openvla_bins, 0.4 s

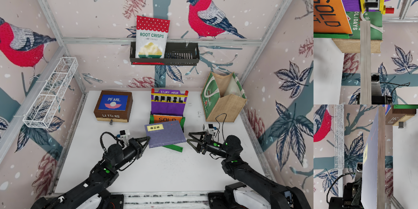R 162 163 791, -91 -32 28, 1 64 77, 59. L -44 168 783, 73 -45 51, 9 -68 -72, 8. Camera 919, 2 -63 -78

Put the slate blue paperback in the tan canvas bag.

128 127 127 130 127 128 164 128 129 128 127 128 129 0
